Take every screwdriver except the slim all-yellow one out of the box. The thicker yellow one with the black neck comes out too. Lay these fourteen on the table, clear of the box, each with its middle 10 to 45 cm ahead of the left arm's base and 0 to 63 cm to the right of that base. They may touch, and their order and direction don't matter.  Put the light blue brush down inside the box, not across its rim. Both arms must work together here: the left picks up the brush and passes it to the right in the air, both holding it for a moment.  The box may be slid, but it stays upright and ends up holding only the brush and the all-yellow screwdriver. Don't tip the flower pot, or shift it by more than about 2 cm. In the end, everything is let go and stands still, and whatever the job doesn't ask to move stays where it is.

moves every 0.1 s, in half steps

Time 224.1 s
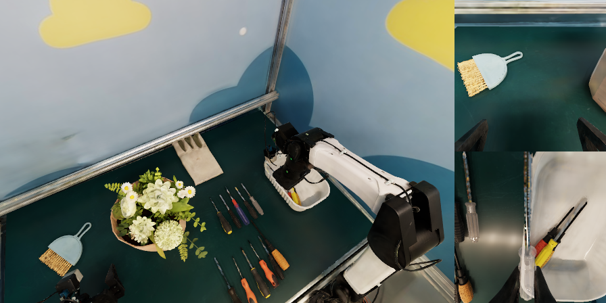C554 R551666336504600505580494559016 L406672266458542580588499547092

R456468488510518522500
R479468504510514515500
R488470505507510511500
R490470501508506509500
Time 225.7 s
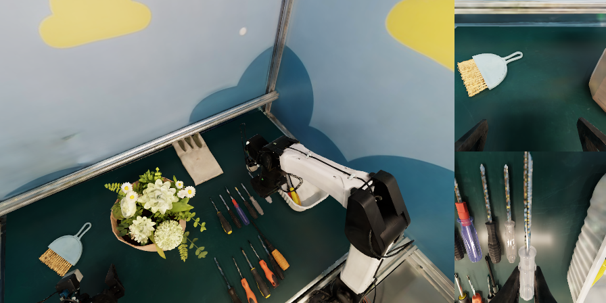C554 R534676330503600496585500552016 L406672266458542580588499547092

R502602497496504495500
R498588503
R496560507
R498538503
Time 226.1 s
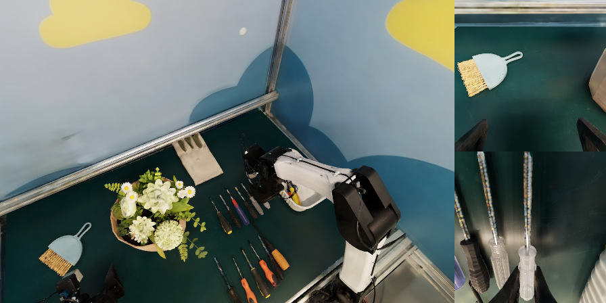C554 R534686330503600495586500551016 L406672266458542580588499547092

R502524501
R505522496
R507522492494500494514
R508522491494500494510
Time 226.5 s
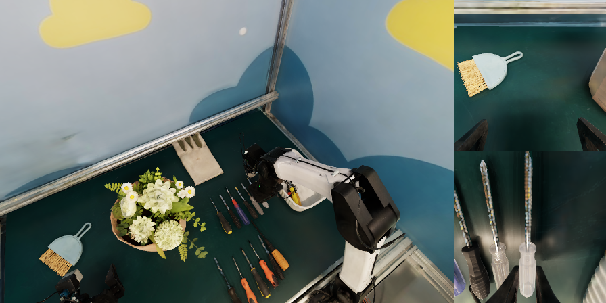C554 R533687331502600497586500550020 L406672266458542580588499547092

R508484491494500494506
R507442492
R506384497
R505338503
